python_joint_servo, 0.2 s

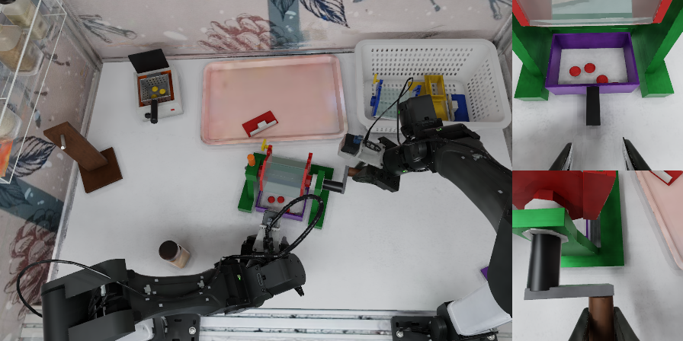R joints 11 97 65 -43 -33 -61, 325 -150 109, 11 58 -81, 97 -24 -4, 20. L joints -72 89 34 -5 -37 -48, 189 43 52, 69 -19 -70, -25 -97 2, 44. Camera -11 7 905, 40 8 -91, 2 -100 -8
right.servo_j([0.196, 1.695, 1.135, -0.747, -0.570, -1.059])
right.gripper.move(0.020)
left.servo_j([-1.252, 1.548, 0.589, -0.095, -0.650, -0.839])
left.gripper.move(0.044)

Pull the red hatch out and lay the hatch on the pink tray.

right.servo_j([0.219, 1.537, 1.157, -0.866, -0.579, -1.026])
right.gripper.move(0.000)
left.servo_j([-1.246, 1.535, 0.583, -0.088, -0.695, -0.826])
left.gripper.move(0.045)
